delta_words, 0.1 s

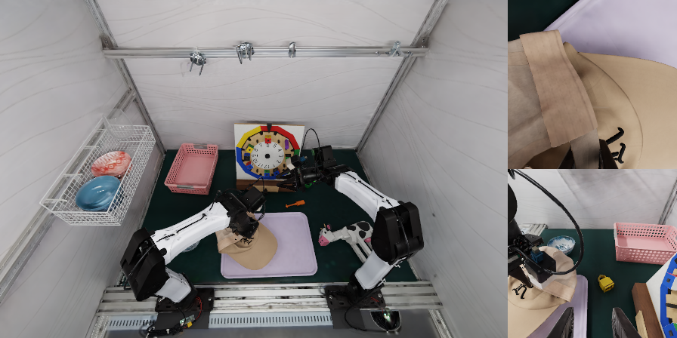R 99 630 468, -97 26 -2, -3 -1 100, 34. L -27 751 326, 13 98 16, 83 -2 -56, 13. Camera 881, 0 77 64, 100 0 0

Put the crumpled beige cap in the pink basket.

R right 0 open 1 L left 37 up 9 away 45 tipaway 8 ccw 20 tipleft 1 close 13
